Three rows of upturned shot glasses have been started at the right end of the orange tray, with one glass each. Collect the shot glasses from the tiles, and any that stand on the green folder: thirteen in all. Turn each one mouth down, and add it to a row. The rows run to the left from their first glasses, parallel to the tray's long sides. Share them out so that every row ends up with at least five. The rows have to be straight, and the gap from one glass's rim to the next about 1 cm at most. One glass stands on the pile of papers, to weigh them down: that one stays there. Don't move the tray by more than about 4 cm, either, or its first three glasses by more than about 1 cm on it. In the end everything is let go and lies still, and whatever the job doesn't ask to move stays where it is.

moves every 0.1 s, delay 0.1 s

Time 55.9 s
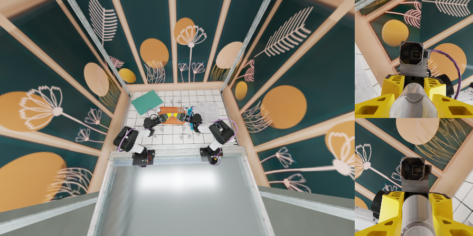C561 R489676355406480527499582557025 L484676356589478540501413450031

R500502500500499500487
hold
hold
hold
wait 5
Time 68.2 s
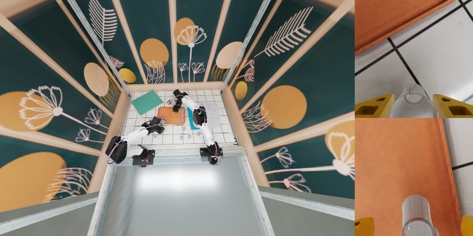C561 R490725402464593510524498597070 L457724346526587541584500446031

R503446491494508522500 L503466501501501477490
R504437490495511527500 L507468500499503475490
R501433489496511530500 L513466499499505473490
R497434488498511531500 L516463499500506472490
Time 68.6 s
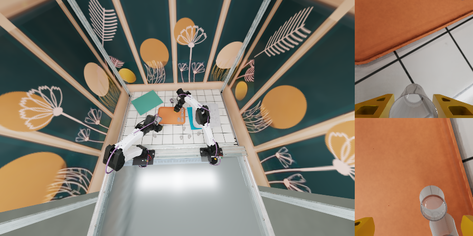C561 R492718398451587503530514594070 L456715347541580544585485450031

R494437487498511532500 L518461500501506471490
R495441484498511532500 L519459501501505471490
R496443484498511532500 L520457504502505470490
R497442484499511532500 L521454507503504469490
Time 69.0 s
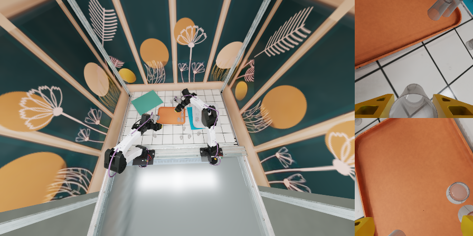C561 R494708390432573502536531588070 L458708347558570541579464450031

R498441484499511533500 L522452509505504468490
R499441483500510533500 L522451509506504468490
R500442482500510533500 L523452509506504468490
R500442481500510533500 L522455508505504468490
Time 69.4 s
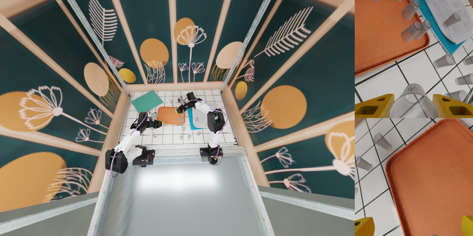C561 R496701382416555505537548580070 L462699349574554540567444451031

R500443480500510533500 L522460507504504469490
R501442479501510532500 L521462506503504469490
R502441479502510532500 L522463507503503469490
R503440477502511533500 L523464507503503469490
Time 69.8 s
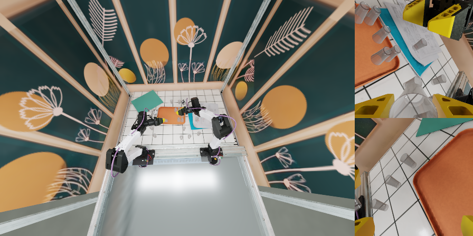C561 R497696374407536511533562571070 L467691352584534541552430452031

R502440475502511533500 L525463506504504470490
R503440473502511533500 L525461505506504469490
R501439472503511534500 L525460503507503469490
R503439472503513534500 L524461502508501469490
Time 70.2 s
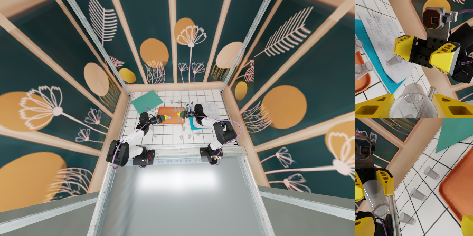C561 R498690364403512519522577560070 L475686356591511540529415456031

R501442476503514532500 L521463500508500471490
R500443480504514531500 L517465500509498472490
R496449489506510525500 L507469498509497479490
R495458497506507519500 L499473496509496485490
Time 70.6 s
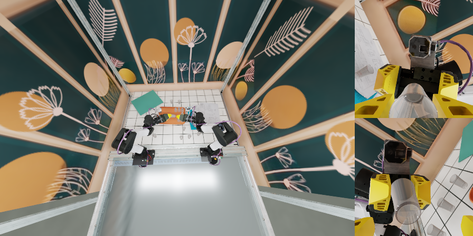C561 R496684355404494526509584554070 L484683357592491538509410457031

R496467502506505513500 L493476495508496489490
R494477504504504509500 L494483495507497492490
R493477503505503508500 L495489495505498495490
R493475504506503508500 L496492495504498496490
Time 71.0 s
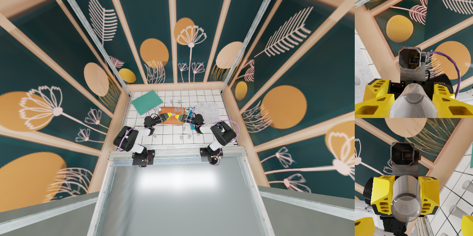C561 R493682354404488527504584553070 L484678358590482539503412453031

R495475504506503508500 L497494496504499497490
R495475504506503508500 L498494496504499497490
R494476503506502508500 L499494498503499498490
R494476503506502508500 L500497499
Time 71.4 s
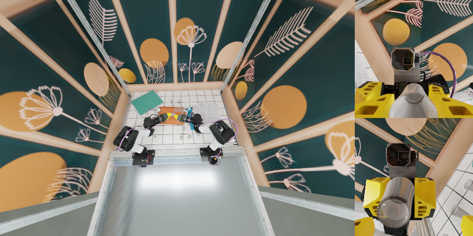C561 R490682354404488525503585553070 L483677357589479540501413451031

R497476502506503508500
R500474502506503508500
R501474502507504508500
R501474503507504508500
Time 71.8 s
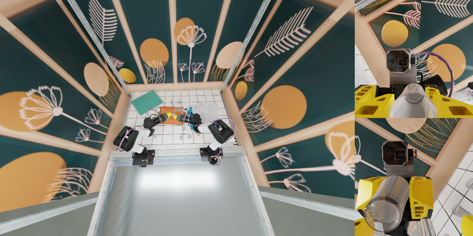C561 R489683354404488524503585552070 L483676356589478540501413450031

R501474503507504508500
R502476502506503507500
R502482501505503505500
R502488500503502503500
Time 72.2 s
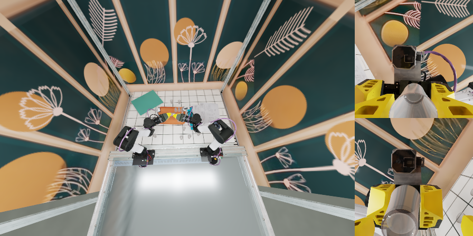C561 R489679355405483526501583555070 L483676356589478540501413450031

R501491499502501502500
R501493498
R501494498
R501495498
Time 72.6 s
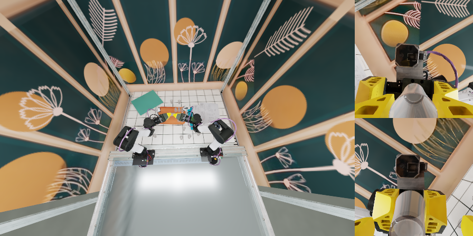C561 R489677355406481527500582557070 L483676356589478540501413450031

R501498499
hold
hold
hold
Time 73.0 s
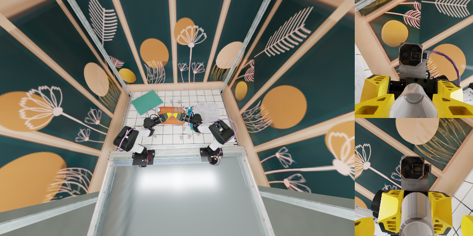C561 R489676355406480527499582558070 L483676356589478540501413450031

hold
hold
R500501500500499500460
R500501500500499500460
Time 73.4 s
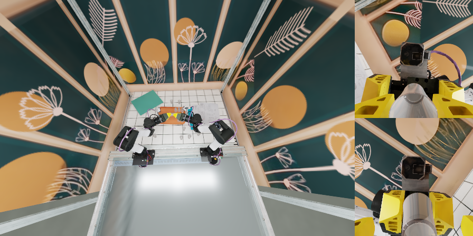C561 R489676355406480527499582558061 L484676357589479540501413451031

R500501500500499500460
R499501499500499500480
R499501499500499500487
R499501499500499500487
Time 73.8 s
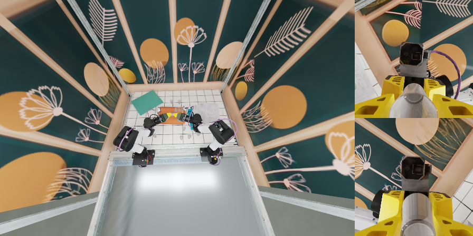C561 R489676355406480527499582557025 L484676356589478540501413451031

R500501500500500500487
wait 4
L500500500500500500521
L500500500500500500521
L500500500500500500516
R499503501
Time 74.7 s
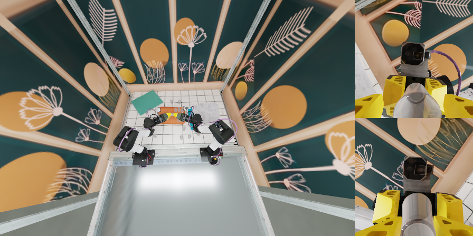C561 R489675355406479527498581558025 L484676356589478540501413451050

R499504501
R500504501
R504505502501499494490 L491501499501500505500
R509507503504497488490 L483503498501499511500
R511511506507495482490 L474507492501499518500
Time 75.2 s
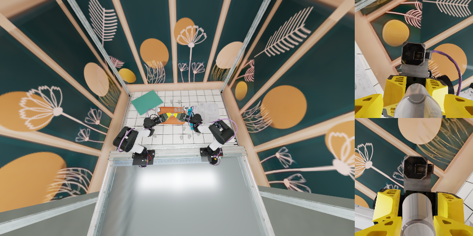C561 R489676355405480526499581558025 L483675356589479541503413450051

R513512508510494477490 L470516488500499523500
R509521509509494474490 L472527483497500526500
R505529507508492471490 L474539482493501529500
R502533505508491470490 L476545481491501530500
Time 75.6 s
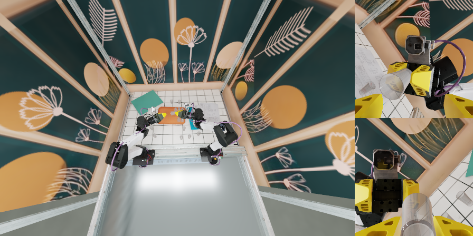C561 R492676359402494521510573568025 L472672353589491545521420443051

R502534504508491470490 L476543480491501529500
R502535502508491470490 L476538477493501528500
R502537501508491470490 L475536475493501528500
R502541501507491469490 L475536473493501528500
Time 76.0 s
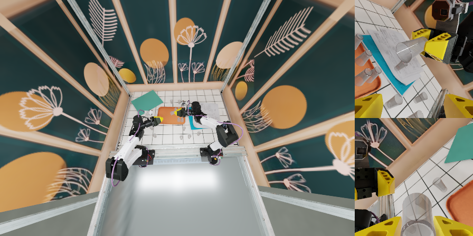C561 R491680363403516515522559577025 L464680348585516549545428446051

R502546502506492469490 L475534472493501527500
R503548501505493468490 L475535471494500527500
R504546500506493468490 L474534472495499527500
R503543499506492467490 L473532472496498527500
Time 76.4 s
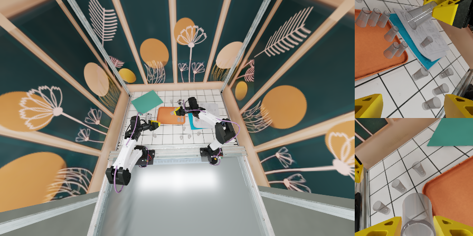C561 R489686367408538513530543585025 L456688341578539550562442448051

R504541498507492467490 L472530474497498527500
R505542498507492467490 L473530474497497526500
R507542496507492467490 L474530475497497526500
R508542496507492467490 L475531476497497526500
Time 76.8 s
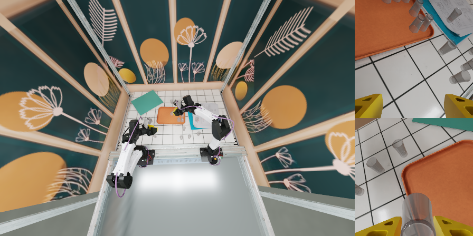C561 R487693370420558513533525591025 L449696333564557552576460449051

R510539496506493468490 L476532478497497526500
R511532495504495475490 L482527483496498519500
R513529494503495477490 L484529487495497517500
R513527494502496478490 L485529489495496515500
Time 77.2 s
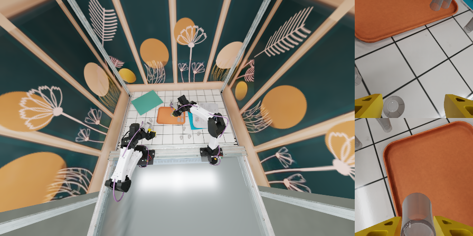C561 R486700372434574515531508595025 L443701328549567555584480449051

R510524494502496479490 L488528490495496514500
R509523493501496481490 L488524492496495512500
R511521491500496483490 L490521496496494510500
R512520492499497485490 L491519498496493508500
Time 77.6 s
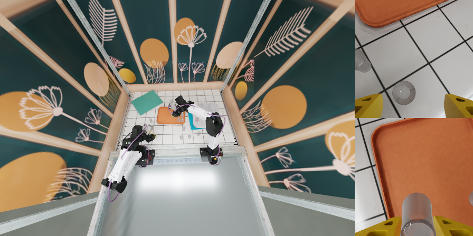C561 R486704373444581518529499596025 L441707325540573555585492448051

R511518491499497486490 L493518499496493507500
R510518491499497486490 L494516500496493506500
R509517491499497486490 L495515502497493506500
R509516491498497487490 L495512503498493505500
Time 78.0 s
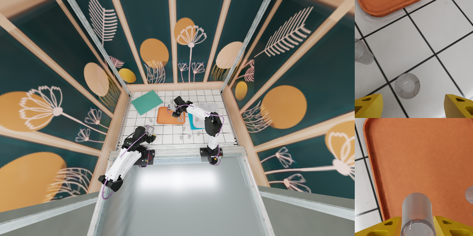C561 R486706373450584520527493596025 L441711324534577554586498448051

R510515491498498489490 L495510503498494503500
R511513490497498491490 L496507504498494501500
R510512489496498492490 L497505504498495500500
R510512489496498492490 L499505503498496499500
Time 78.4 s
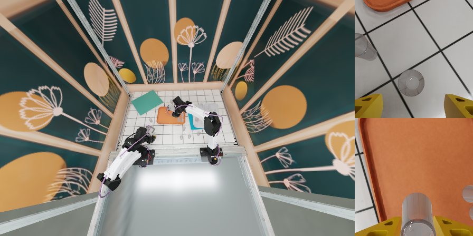C561 R486707373453585522526490596025 L440712324530578554586502450051

R510512489495498492490 L499505503498496499500
R509511490496499493490 L500504503498496499500
R506508492496499495490 L500501503499497499500
R504504495498500497490 L500499503
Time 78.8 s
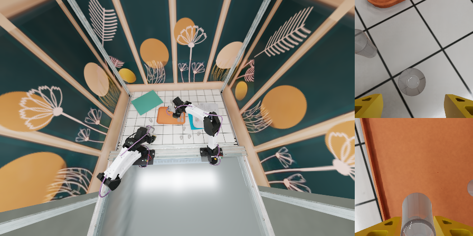C561 R488709372457588519524491597025 L440714324529579554588501452051

R502502498
hold
hold
hold
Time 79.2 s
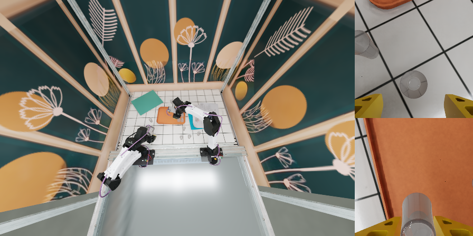C561 R489710370459590518524492597025 L439714325528579554588500453051

hold
R498512501497500499490 L502512502496501502494
R497522501495500497490 L502521505493501504494
R497526501494500496490 L502525506492501504500
R500525500494500496490 L503521506493501503500
R501518499495500497490 L506514507497502502500
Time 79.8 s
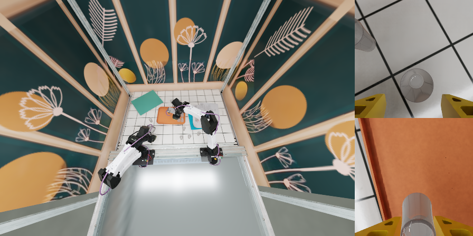C561 R488717371463592514524495597025 L439720326523585547589500455046

R501513500497500498490 L507511507498503501500
R501512500497500499490 L506510505498503501500
R502511500497501499490 L505508504498502501500
R503510501497501499490 L505507503498503501500
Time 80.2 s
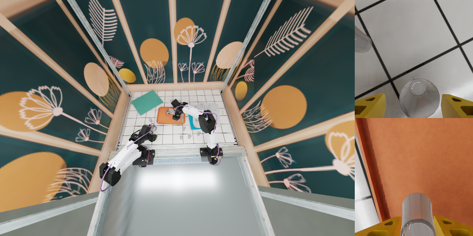C561 R488722371465593511524498597025 L440724328521587544590500456046

R503509501 L504508502498503501500
R503509502497501499490 L504508501498502501500
R503508501 L504508500498503501500
R503506501 L503505500
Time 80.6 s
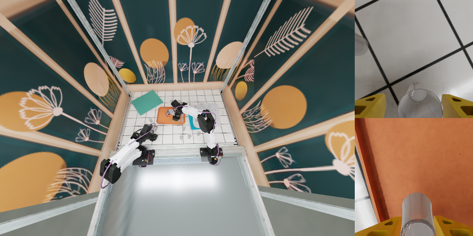C561 R488725371467594509524499597025 L440727329520589542590500456046

R503504500 L503503499
R503502500 L502501498
R503502500 L502501497
R503502500 L502501496
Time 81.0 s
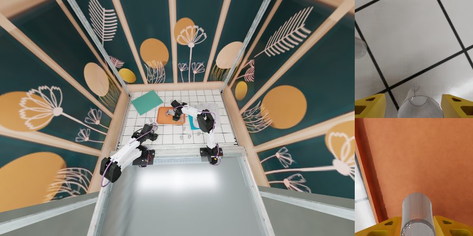C561 R488725371467594508524500597025 L441727330520589541590500456046

R503502500 L502501496
R503502500 L501501496
R503502500 L501501497
R503502500 L501501497
R502502499 L501501497
R501502498 L501501497
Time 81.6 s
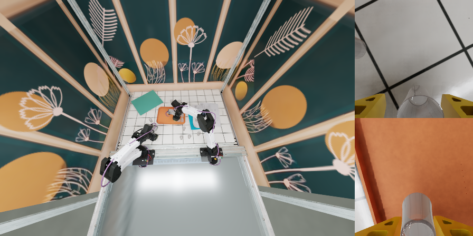C561 R489725372467594509525500597025 L441728330520589541589501455046

R500502497 L500501497
R500502498 L500501497
R500502498 L500501498
R500502498 L499501498
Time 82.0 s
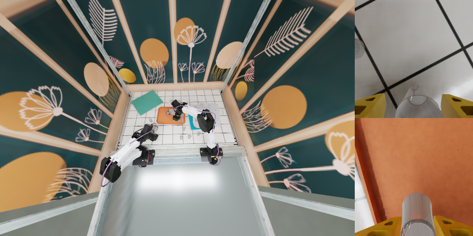C561 R489725372467594508524500597025 L441728330520589541589501454046

R501502498 L499501498
R501503498 L499501498
R501502499
hold
hold
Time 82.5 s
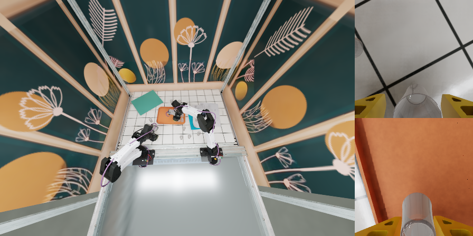C561 R489726371467594507524501597025 L441728329520589540588501453046

hold
hold
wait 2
R499500500500500500540 L500500500500500500472
R499500500500500500540 L500500500500500500472
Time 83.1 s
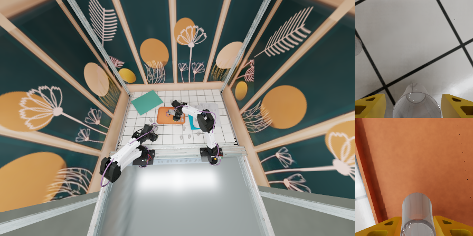C561 R489726371467594507524501597031 L441728329520590540588501453040

R499500500500500500533 L500500500500500500484
R499499500500500500508 L500500500500500500487
R499499501 L500500500500500500487
L500500500500500500487
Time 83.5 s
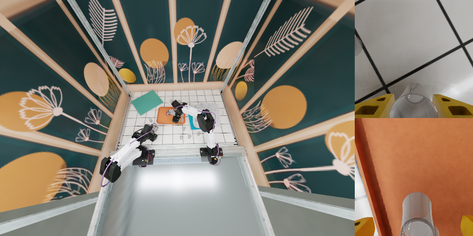C561 R489726371467594507524501597070 L441728329520590540588501453031

hold
R499498501
R499483501503500503500 L500485501505500498490
R499469501506500505500 L501471501509500495490
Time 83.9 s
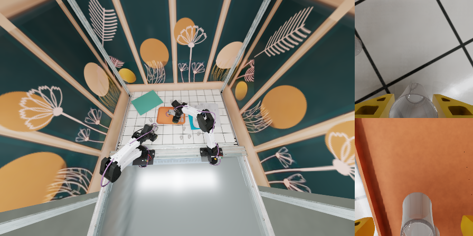C561 R489726371467594507524501597070 L441728329520590540588501453031

R499461500503503512500 L502460502509500488490
R498453500500506520500 L504453505506500482490
R499449499498508525500 L508452508503501478490
R498451502496510529500 L515454507501504476490
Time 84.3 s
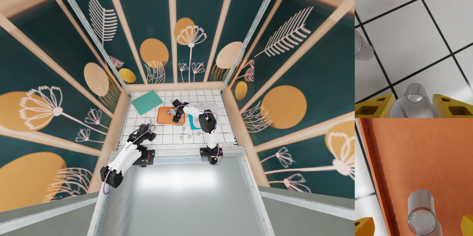C561 R490721370461592506526505596070 L440719330529583547590494456031

R495452500496511530500 L522455507502507474490
R493452499496510531500 L525455509502508473490
R492450498496510532500 L527456512502507472490
R493448499497510533500 L529456515503507472490
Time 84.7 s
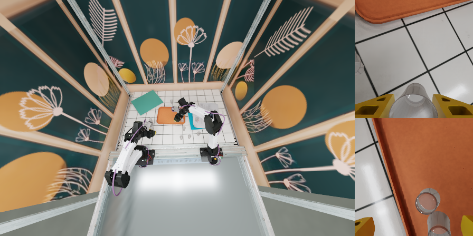C561 R492714369442581504534520592070 L443709332547575546586473456031

R494447498497510533500 L530455518504506471490
R496447498497510533500 L530451523506504470490
R496446498497510533500 L530449526507503470490
R497445497498510534500 L531448528507502470490
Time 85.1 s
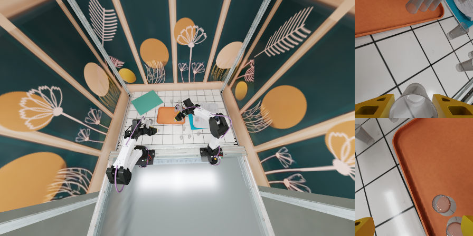C561 R493707367424565505537538585070 L450703334566563541575451454031

R498444496498509534500 L531449529508502470490
R500443495499509534500 L532451528507502469490
R501442496500509534500 L533454526506503469490
R502441495500509533500 L533458524505503469490
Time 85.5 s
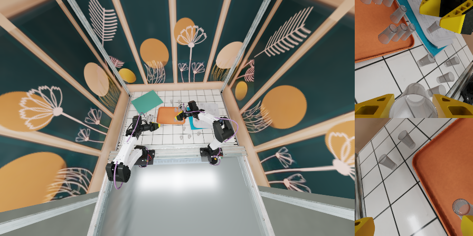C561 R495700364411545509536555575070 L458694342580543542560435454031

R503440494501510533500 L532457525506502470490
R505439494501510533500 L532455525507502469490
R506439491501510534500 L532453524508501469490
R507438490502510534500 L532449523510501468490
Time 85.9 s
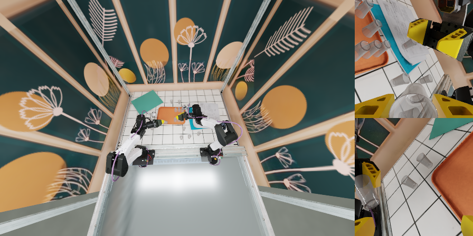C561 R496694361404523517528570565070 L467691348588524540541419458031

R508437488502511534500 L532448521511500468490
R508435487503512535500 L530448521511498467490
R504437488504512533500 L526450517511496469490
R500441489504512531500 L522452513511495470490
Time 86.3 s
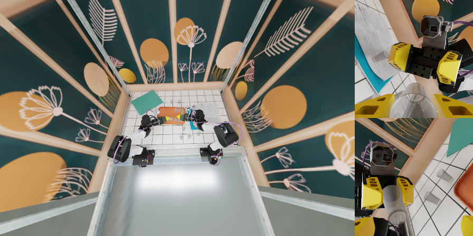C561 R498688357403502525516581556070 L479688353593503536519411459031

R494451494505508524500 L510454508512495476490
R492463498505505517500 L502459506511495482490
R493474501504503512500 L496463505510495487490
R493477502505503509500 L496470504509495490490
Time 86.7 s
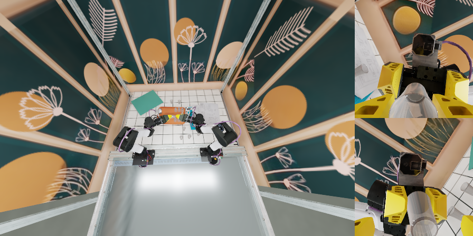C561 R494681354405488528506584554070 L484683355592488537506410456031

R493474502506502509500 L497477504507496492490
R492472502507502509500 L498479504506496493490
R494473502507502509500 L499483503505497494490
R494475502507502508500 L499487502504498496490
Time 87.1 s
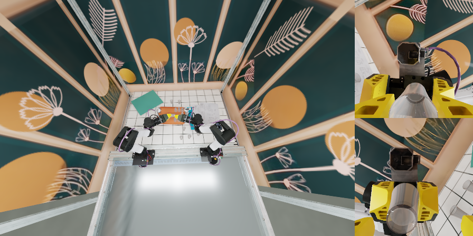C561 R492682354404488527504585553070 L483679356590482539503412453031

R494475502507502508500 L500491502503499498490
R494474502507502508500 L500494501
R496474502507502508500 L501497501
R499474502507503508500
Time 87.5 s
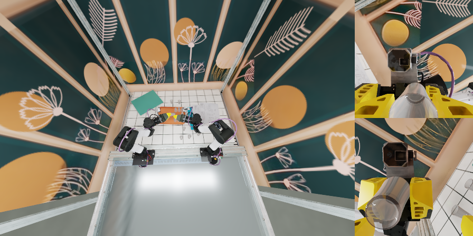C561 R489683354404488525503585552070 L483676357589478540501413451031

R500474502507503508500
R501474502507503508500
R500474502507503508500
R500474501507503508500
R501476501506503507500
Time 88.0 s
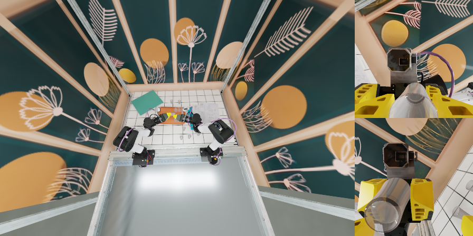C561 R489681355404487525502585553070 L483676357589478540501413450031

R502482500505502505500
R502487500504502504500
R502490499503501503500
R501493499
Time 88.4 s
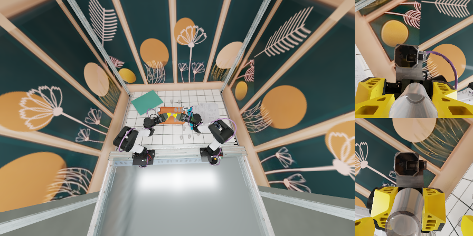C561 R489677355406481527500582557070 L483676357589478540501413450031

R501496499
R500498499
hold
hold
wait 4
